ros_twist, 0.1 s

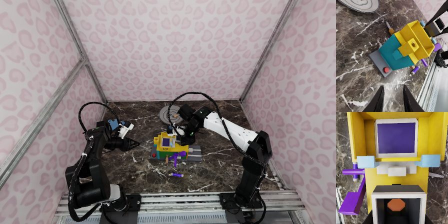R 268 -22 162, 2 28 -96, 100 -8 -1, 40. L 252 233 167, 24 -79 -57, -58 -59 56, 29. Camera -140 64 874, 66 -1 -75, -2 -100 0

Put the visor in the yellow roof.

right_twist: {linear: {x: 0.000, y: 0.000, z: 0.000}, angular: {x: 0.00, y: 0.00, z: 0.00}}
right_gripper: {position: 0.000}
left_twist: {linear: {x: 0.000, y: 0.000, z: 0.000}, angular: {x: 0.00, y: 0.00, z: 0.00}}
left_gripper: {position: 0.030}
